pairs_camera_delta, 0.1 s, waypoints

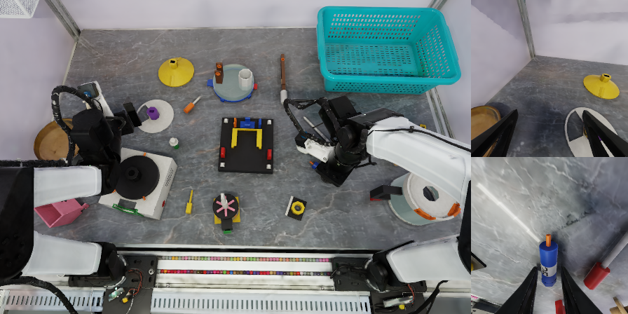R 243 44 705, 4 38 92, 65 -71 27, 33. L -326 -132 709, -26 -72 64, 96 -25 11, 95. Camera 693, -3 -38 -92

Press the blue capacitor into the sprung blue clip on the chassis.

R: position x=+3 y=+3 z=+2 rotation rx=-0.2 ry=+0.9 rz=-0.2 grip=-1 | L: position x=+0 y=+0 z=+0
